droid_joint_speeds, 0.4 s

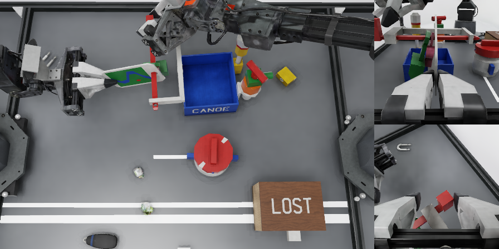R joints -27 22 0 -1 19 7, 260 77 181, 33 70 -63, 87 -49 -10, 46. L joints 56 22 66 53 -90 -2, 154 159 125, 5 -100 1, -100 -5 1, 3. Camera -158 -16 821, 29 1 -96, 0 -100 -1

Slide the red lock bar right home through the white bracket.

[0.00, 0.00, 0.00, 0.00, 0.00, -0.01, 0.29, 0.00, 0.00, 0.00, 0.00, 0.00, 0.00, 1.00]
